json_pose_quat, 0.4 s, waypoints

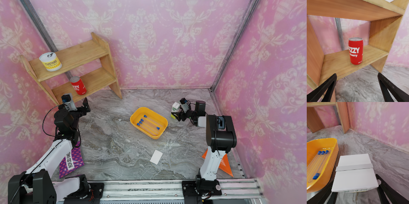R 458 -223 82, 60 70 -38, 75 -66 -3, 75. L 396 362 271, 98 17 -4, 17 -99 0, 92. Camera -115 -55 870, 64 -1 -77, -2 -100 0
{"right": {"position": [0.458, -0.223, 0.082], "rotation": [0.242, -0.760, -0.332, -0.503], "gripper": 0.075}, "left": {"position": [0.396, 0.362, 0.271], "rotation": [0.060, -0.718, -0.060, -0.691], "gripper": 0.092}}

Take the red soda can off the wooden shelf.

{"right": {"position": [0.457, -0.222, 0.099], "rotation": [0.240, -0.744, -0.342, -0.522], "gripper": 0.076}, "left": {"position": [0.396, 0.361, 0.271], "rotation": [0.058, -0.717, -0.059, -0.692]}}
